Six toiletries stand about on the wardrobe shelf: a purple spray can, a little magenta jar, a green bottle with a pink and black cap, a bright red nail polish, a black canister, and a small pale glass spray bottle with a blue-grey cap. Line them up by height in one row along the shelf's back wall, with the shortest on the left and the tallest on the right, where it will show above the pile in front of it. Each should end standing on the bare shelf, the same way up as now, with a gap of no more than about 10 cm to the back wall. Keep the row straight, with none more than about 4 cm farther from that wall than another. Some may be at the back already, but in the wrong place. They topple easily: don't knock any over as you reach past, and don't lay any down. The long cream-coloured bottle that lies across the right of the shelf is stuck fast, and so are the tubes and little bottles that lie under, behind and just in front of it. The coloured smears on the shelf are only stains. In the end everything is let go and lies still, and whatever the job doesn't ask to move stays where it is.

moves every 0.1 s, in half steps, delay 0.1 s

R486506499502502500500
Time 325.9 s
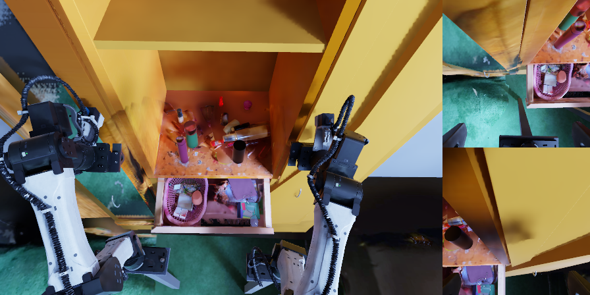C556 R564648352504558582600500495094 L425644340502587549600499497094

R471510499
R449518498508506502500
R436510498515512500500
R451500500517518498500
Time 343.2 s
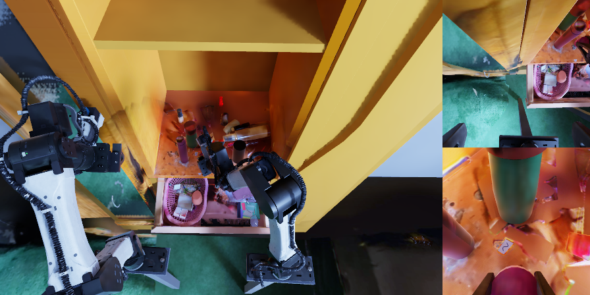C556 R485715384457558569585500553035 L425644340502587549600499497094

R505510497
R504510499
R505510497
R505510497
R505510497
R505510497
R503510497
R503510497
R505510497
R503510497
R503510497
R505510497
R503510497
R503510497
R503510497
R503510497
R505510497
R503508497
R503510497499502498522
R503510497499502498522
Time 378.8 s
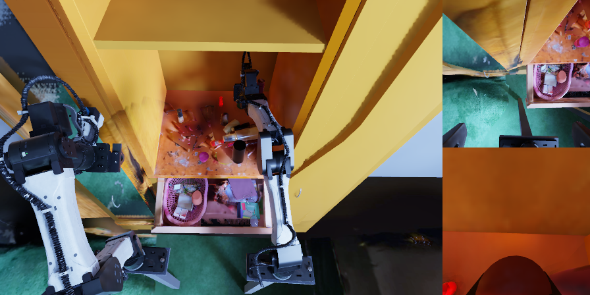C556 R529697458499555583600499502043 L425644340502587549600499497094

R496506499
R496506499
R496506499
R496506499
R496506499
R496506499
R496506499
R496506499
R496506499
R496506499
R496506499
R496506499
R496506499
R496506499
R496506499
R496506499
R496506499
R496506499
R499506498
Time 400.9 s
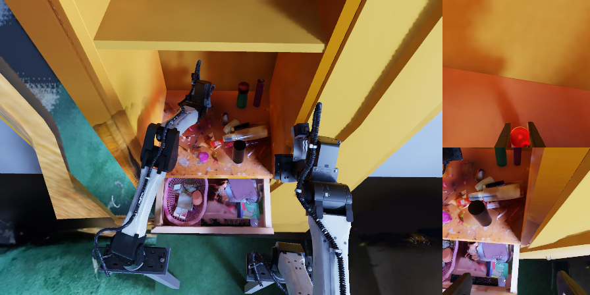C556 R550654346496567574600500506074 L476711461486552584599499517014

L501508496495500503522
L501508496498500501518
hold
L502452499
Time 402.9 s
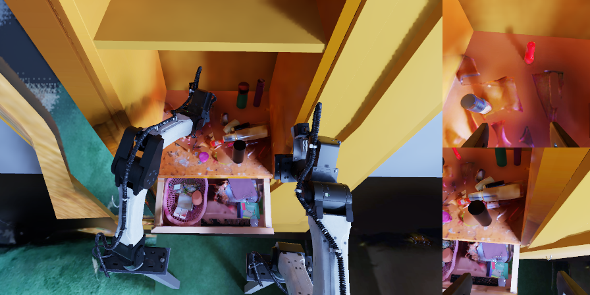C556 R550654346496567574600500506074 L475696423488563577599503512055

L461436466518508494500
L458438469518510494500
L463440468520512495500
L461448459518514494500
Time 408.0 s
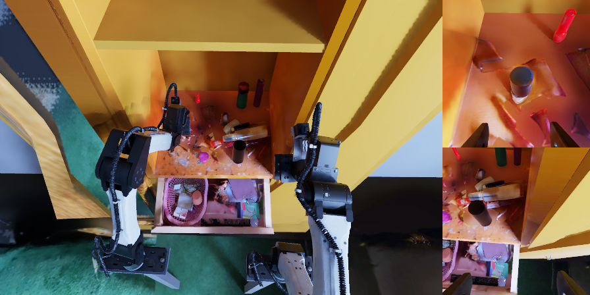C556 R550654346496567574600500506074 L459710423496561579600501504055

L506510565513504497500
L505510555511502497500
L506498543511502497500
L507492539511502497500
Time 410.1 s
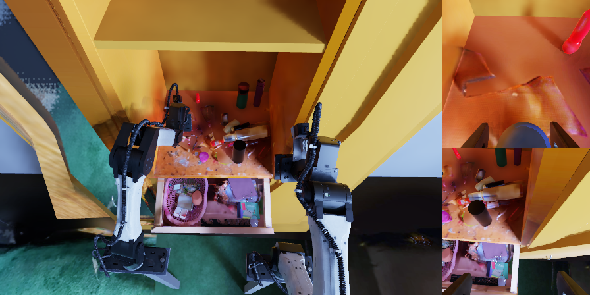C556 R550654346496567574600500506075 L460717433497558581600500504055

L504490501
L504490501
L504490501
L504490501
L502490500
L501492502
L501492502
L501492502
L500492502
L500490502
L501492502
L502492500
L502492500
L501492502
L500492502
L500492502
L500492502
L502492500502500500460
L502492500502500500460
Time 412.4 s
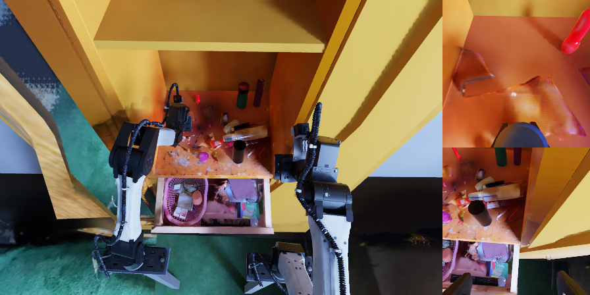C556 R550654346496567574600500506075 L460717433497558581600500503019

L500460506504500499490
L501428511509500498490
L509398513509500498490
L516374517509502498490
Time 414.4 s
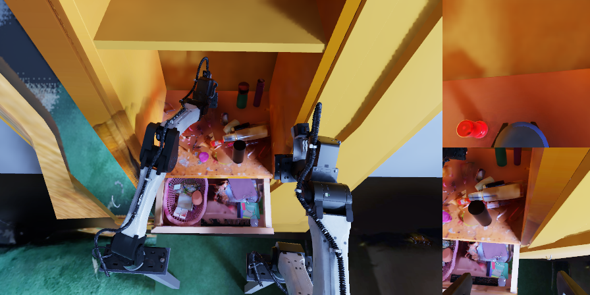C556 R550654346496567574600500506075 L489710458509557581599500490019

L517548513502504500490
L517548513502502499490
L516548517
L517540515
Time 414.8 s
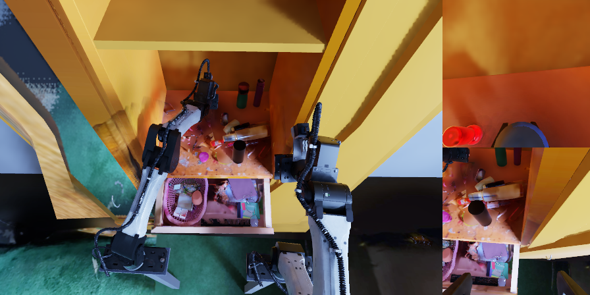C556 R550654346496567574600500506075 L490712460509557581599500489018

L514534510
L510534502
L506536500500500500490
L501540496498498501490
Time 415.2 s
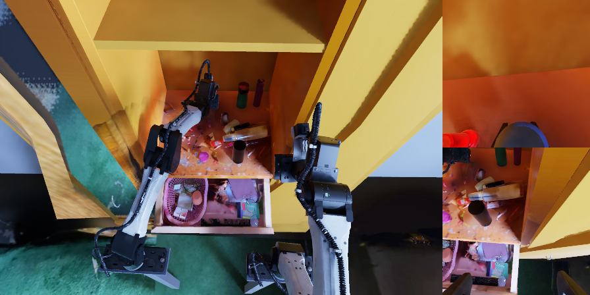C556 R550654346496567574600500506075 L490713460509557582599499489018

L501542496
L501542496
L501542496
L501542496
L503542497
L503540497
L501542496
L503542497
L503542497
L503542497
L503540497
L503542497
L503540497
L503540495
L503540495
L503540497
L503536497
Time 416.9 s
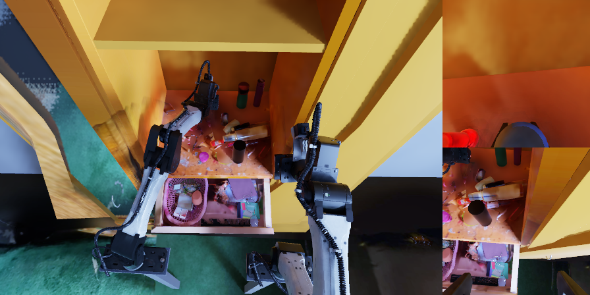C556 R550654346496567574600500506075 L490714460509557581599500489019

L504534499
L504534499
L504534499
L505534497
L504534499
L503532497
L502528499
L502526499
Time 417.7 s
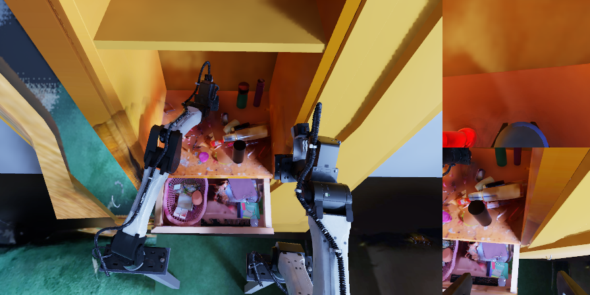C556 R550654346496567574600500506075 L490715460509558581599500489019

L502526499
L502524499
L502524500
L502530500
L504534501
L504532501
L504526501
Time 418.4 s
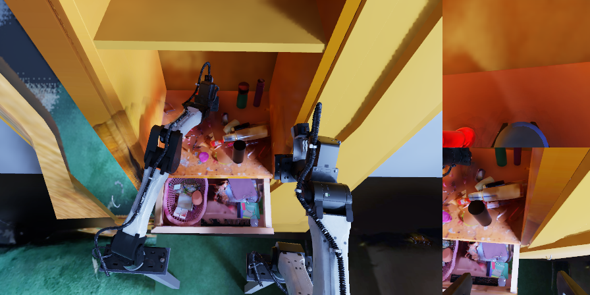C556 R550654346496567574600500506075 L490717460509558581599500489019

L504512501
L504504501
L504504501
L504504501
L504506501
L504506501
L504504501
L504504501
L504506501
L504506501
L502506500
L504504501
L504506501
L504504501
L504506501
L504506501
L502506500
L504506501
L504506501
L504504501
L502506500
L502506500
L504506501
L504506501
L502506500
L504506501
L504506501
L504506501502500499522
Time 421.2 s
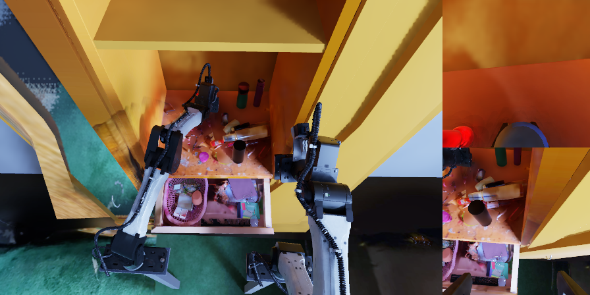C556 R550654346496567574600500506075 L490717460509559581599500489019

L502504500502500499522
L504506501502500499517
L502508499
L502508499
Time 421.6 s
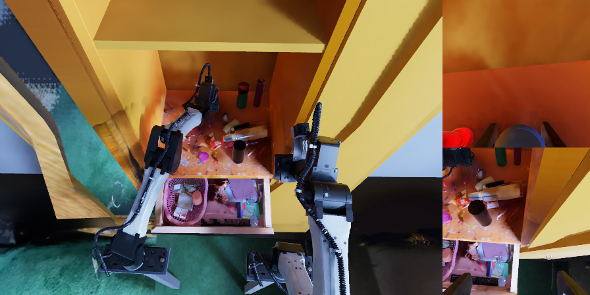C556 R550654346496567574600500506075 L490717460509558581599500489040

L500508498
L500508498
L500508498
L499464496
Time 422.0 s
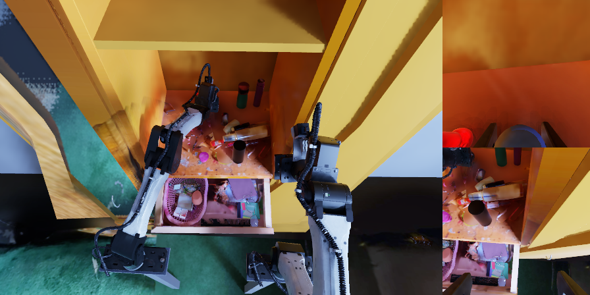C556 R550654346496567574600500506075 L490717460509558581599500489040

L498420491502500499500
L496392484
L495364480
L510342461509502496500
L525344440509506496500
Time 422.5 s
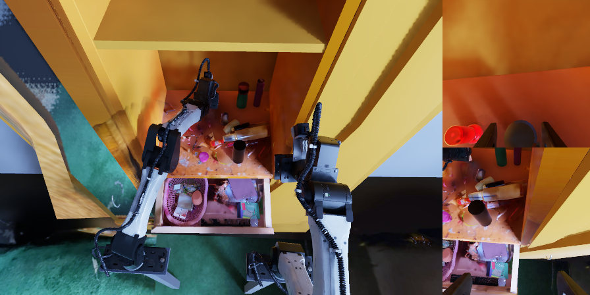C556 R550654346496567574600500506075 L490707459509557582599500489040

L521398417505508497518
L516442411503510497518
L500480411501510496510
L491486421505510495518
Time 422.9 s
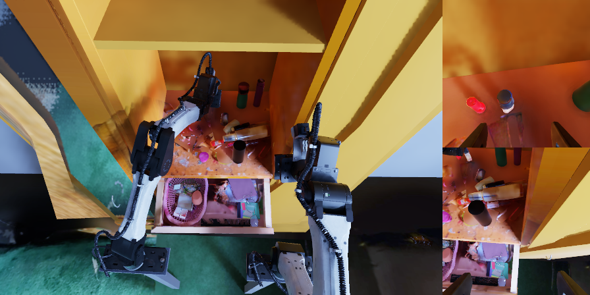C556 R550654346496567574600500506075 L492697443513559580599500484057

L492476424507510496517
L500458428514512495509
L510438428516516494509
L515430425514518493509
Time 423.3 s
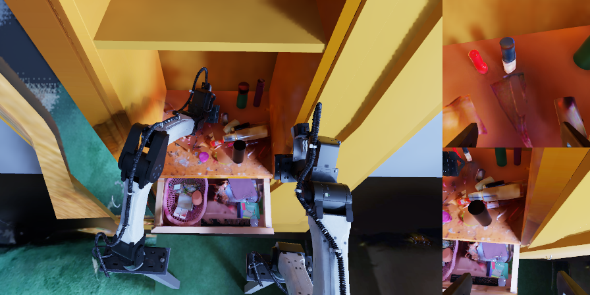C556 R550654346496567574600500506075 L489701429515562577598500480078

L516432430512518495505
L518430428509518496500
L520430427507520498500
L522436429505520497500
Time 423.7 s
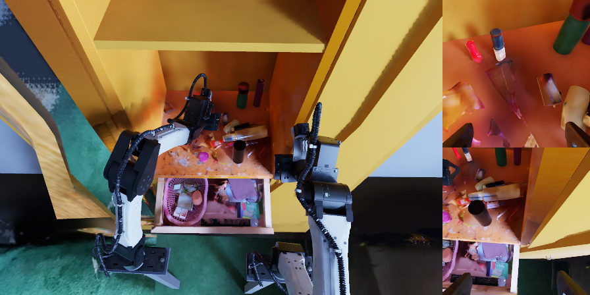C556 R550654346496567574600500506075 L490694417522560577596500473082

L521442423507522498500
L519454414507522498500
L518466414506522500500
L521466417509524496500
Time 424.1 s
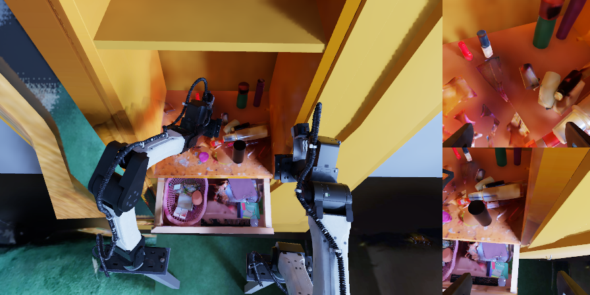C556 R550654346496567574600500506075 L493689405529559575593500464082

L525466418512524495500
L524468420512522493500
L533468418512524493500
L539468419515526491500
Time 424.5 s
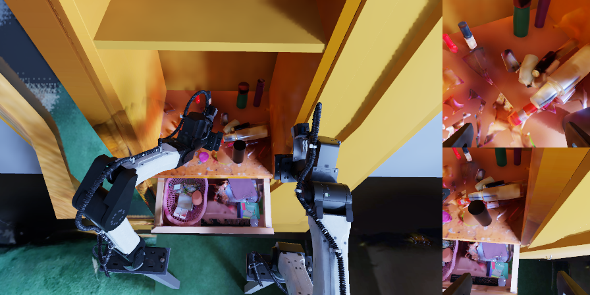C556 R550654346496567574600500506075 L495688393537557573589500455082

L538470423513526491500
L545472429513528491500
L549472438513528491500
L549474444513526491500
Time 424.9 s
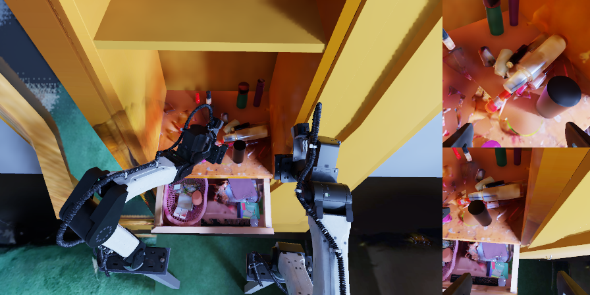C556 R550654346496567574600500506075 L502687380548554569582500443082

L543476453511522490500
L529476468510516492500
L522482485508510492500
L519490497508508494500
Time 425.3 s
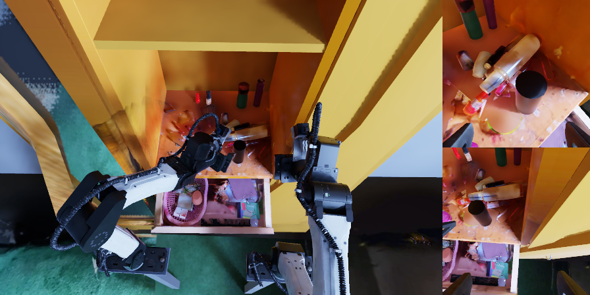C556 R550654346496567574600500506075 L507686374555552566577500436082

L521496499508506494500
L521506499505508495500
L521516499502506499500
L518520501500506498500
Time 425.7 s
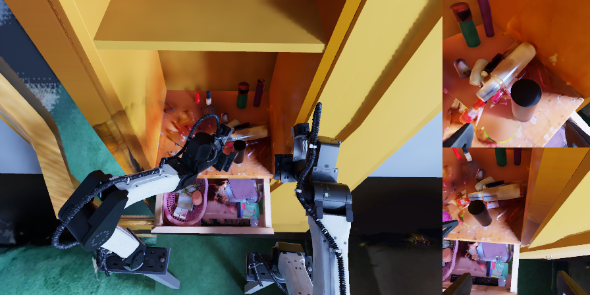C556 R550654346496567574600500506075 L509686375557548567576500435082

L518518501500506498500
L516514500502506499500
L515508500
L511504497
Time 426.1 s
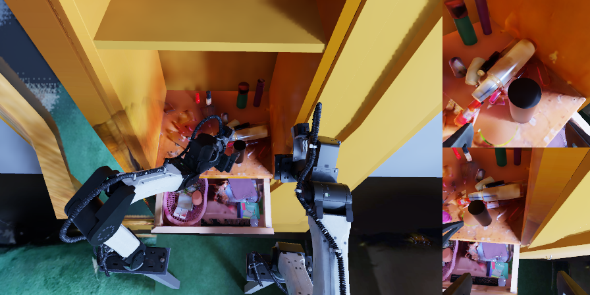C556 R550654346496567574600500506075 L511688376557549566576500435082

L509502496
L509502496
L507504496
L507504496
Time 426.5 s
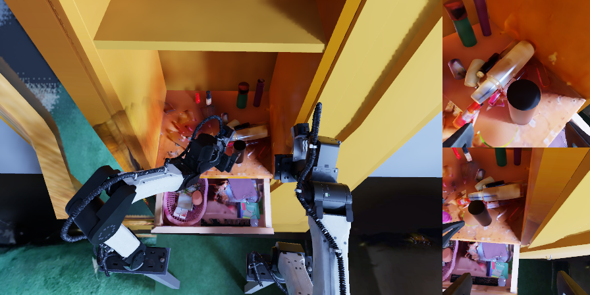C556 R550654346496567574600500506075 L511688376558548566575500434082

L507504496
L507504496
L507504496
L507504496
L505504495
L503504497
L500504498
L500506498
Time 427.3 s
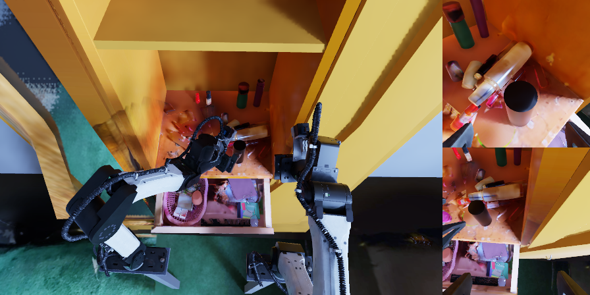C556 R550654346496567574600500506075 L512688376559547566574500433082

L499506498
L499506498
L499506498
L499506498
L499506498
L499506498
L499506498
L499506498
L499504498
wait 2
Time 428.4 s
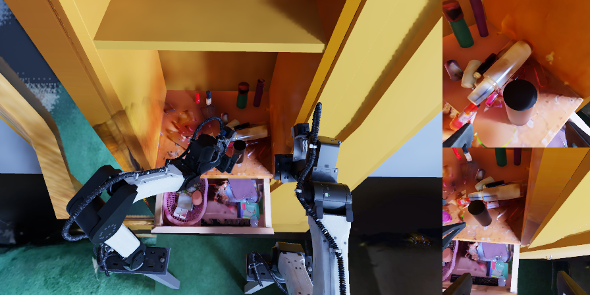C556 R550654346496567574600500506075 L512688375559548565574500433082

hold
L510500511500500498500
L519498521503500497500
L532518535
L544522548505500495500
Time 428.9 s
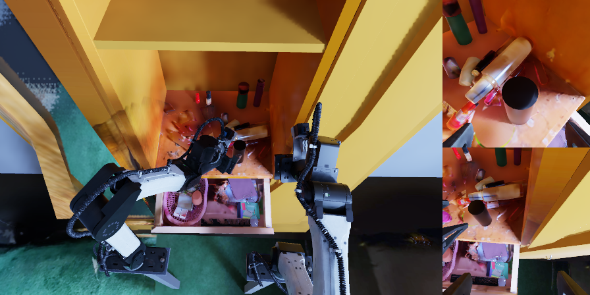C556 R550654346496567574600500506075 L513693376558550564574500433082

L540504545508500492500
L541496543511500490500
L541486541511500488500
L543490542511500490500
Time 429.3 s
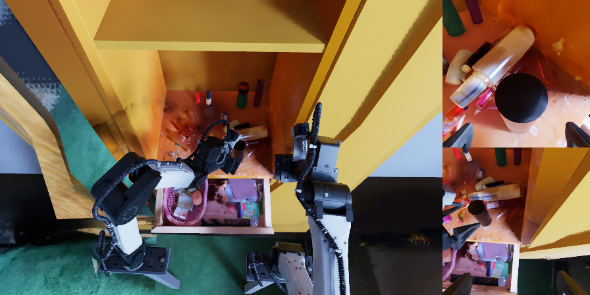C556 R550654346496567574600500506075 L517701381558550564574500433082

L538492536508500492500
L531488533508500492500
L527484532508500492500
L524482529508500492500
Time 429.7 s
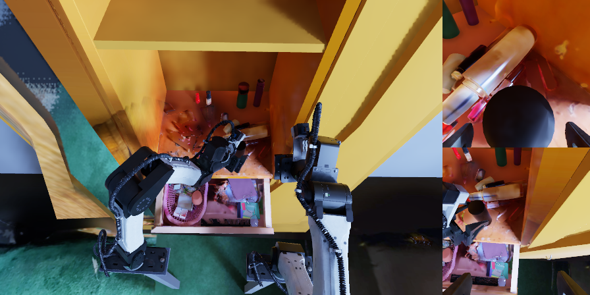C556 R550654346496567574600500506075 L521704384559549564574500432082

L520480526506498493500
L517478523506498493500
L516474520506498493500
L511478515505498495500
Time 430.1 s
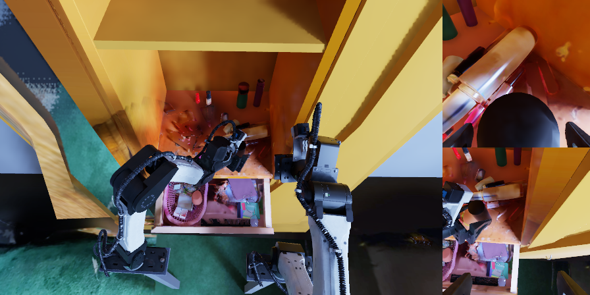C556 R550654346496567574600500506075 L522705385559549564574500432082

L505484514503498497500
L501490511
L501490511502498499500
L501490511
L500492508
